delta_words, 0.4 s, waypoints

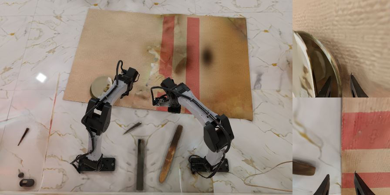R 124 1029 304, 1 100 -1, 12 1 99, 38. L -210 1080 439, -46 86 25, 87 49 -9, 28. Camera 1112, -3 94 34, 100 3 0

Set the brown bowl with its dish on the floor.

R right 0 tipaway 0 close 1 L tipaway 0 close 4
